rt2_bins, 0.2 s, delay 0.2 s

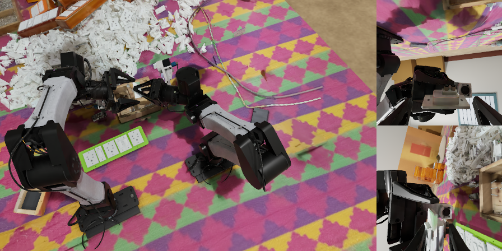R 264 -49 196, 63 77 -14, 10 -25 -96, 29. L 263 -31 206, -15 -89 -44, 97 -21 9, 81. Camera -197 4 864, 38 -19 -91, -45 -90 1

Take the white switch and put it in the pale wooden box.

0 128 128 128 128 128 128 213 128 128 128 128 128 128 34
